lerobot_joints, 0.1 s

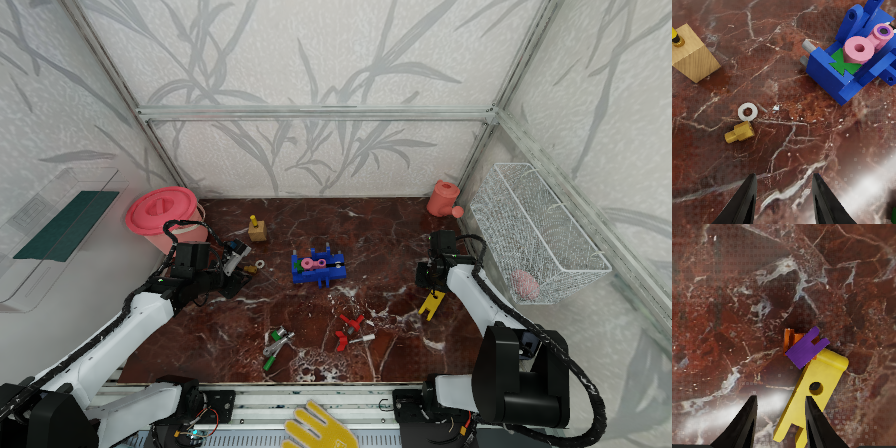R joints -4 83 52 -39 6 10, 310 -345 79, 34 -12 -93, -27 -96 3, 36. L joints -8 69 43 -26 17 21, 308 211 126, 55 -38 -75, -57 -82 0, 36. Camera -53 -57 797, 64 0 -77, 0 -100 0
{"right_j1.pos": -4.3, "right_j2.pos": 82.6, "right_j3.pos": 52.1, "right_j4.pos": -39.1, "right_j5.pos": 5.9, "right_j6.pos": 9.9, "right_grip.pos": 38, "left_j1.pos": -8.5, "left_j2.pos": 69.0, "left_j3.pos": 43.4, "left_j4.pos": -26.3, "left_j5.pos": 16.9, "left_j6.pos": 20.9, "left_grip.pos": 38}

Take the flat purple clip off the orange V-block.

{"right_j1.pos": 3.9, "right_j2.pos": 86.7, "right_j3.pos": 51.7, "right_j4.pos": -38.0, "right_j5.pos": 23.1, "right_j6.pos": 39.5, "right_grip.pos": 38, "left_j1.pos": -8.5, "left_j2.pos": 69.0, "left_j3.pos": 43.4, "left_j4.pos": -26.3, "left_j5.pos": 16.9, "left_j6.pos": 20.9, "left_grip.pos": 39}
